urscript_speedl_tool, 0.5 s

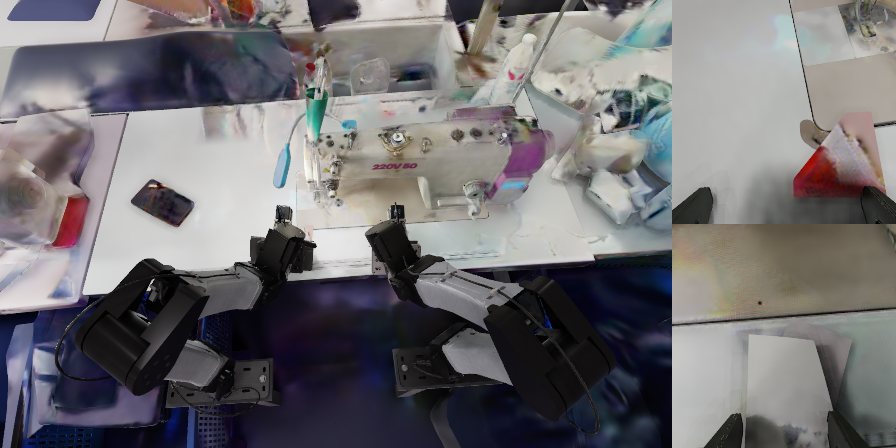R 114 805 354, 1 78 63, 100 -1 -1, 51. L -133 810 371, 0 71 71, 100 7 -7, 92. Camera 828, -2 89 46, 100 2 0

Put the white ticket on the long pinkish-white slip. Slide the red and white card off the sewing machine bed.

speedl(in_tool([0.000, 0.000, 0.000, 0.00, 0.00, 0.00]), a=5) # right
rq_move(118) # right
speedl(in_tool([-0.017, 0.025, -0.014, 0.00, -0.17, 0.04]), a=5) # left
rq_move(0) # left
